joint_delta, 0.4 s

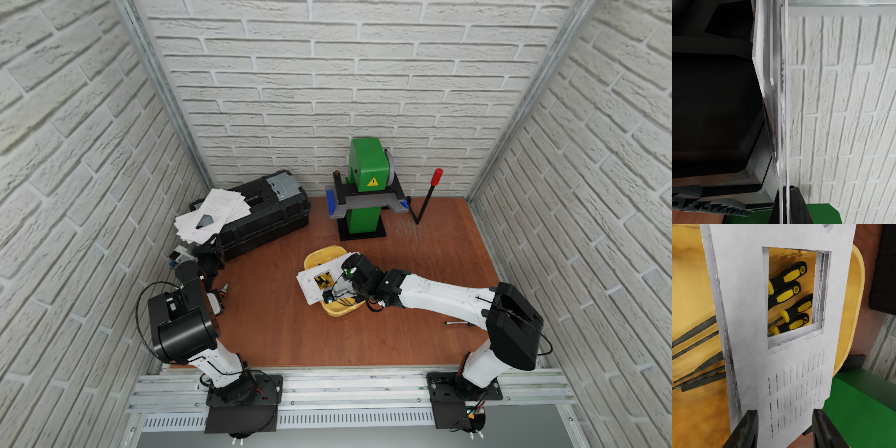R joints 55 95 63 -20 16 -69, 288 13 117, 55 30 -78, 69 35 63, 33. L joints 29 96 27 70 29 -90, 400 434 185, 100 0 0, 0 0 100, 2. Camera -105 83 900, 62 -3 -79, -2 -100 3

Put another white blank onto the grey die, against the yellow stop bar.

R497368418471511495502 L490316491318546501498
